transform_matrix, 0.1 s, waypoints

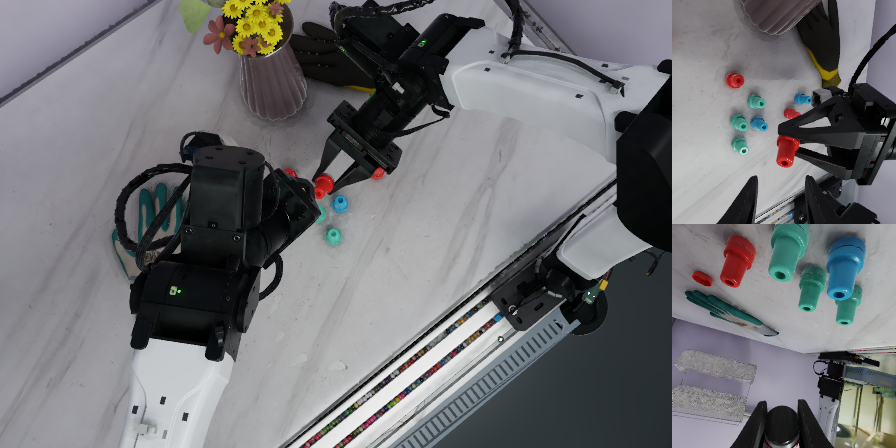R 297 -103 131, -5 80 -60, -94 -24 -24, 24. L 289 -50 191, 23 -55 -80, -2 -83 56, 36. Camera 151 -5 773, 14 -11 -98, -61 -79 0
right matrix: 0.333 -0.942 -0.049 0.297 -0.549 -0.236 0.802 -0.103 -0.767 -0.241 -0.595 0.131; gripper: 0.024
left matrix: 0.974 -0.022 0.228 0.289 0.110 -0.827 -0.551 -0.050 0.200 0.561 -0.803 0.191; gripper: 0.036

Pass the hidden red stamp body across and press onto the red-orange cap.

right matrix: 0.223 -0.974 -0.022 0.303 -0.437 -0.121 0.891 -0.081 -0.871 -0.189 -0.453 0.151; gripper: 0.013
left matrix: 0.973 -0.030 0.230 0.289 0.107 -0.823 -0.558 -0.050 0.206 0.567 -0.797 0.190; gripper: 0.037
